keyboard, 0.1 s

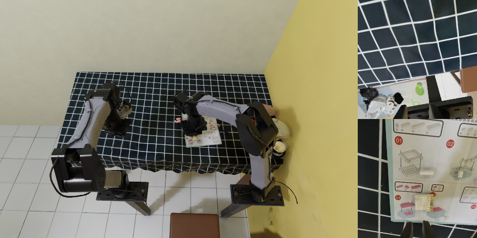R 60 829 425, 1 100 -1, 98 -1 20, 12. L -251 742 382, 0 100 -1, 96 0 -28, 26. Camera 879, -1 85 52, 100 1 0

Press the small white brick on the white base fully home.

R> f2
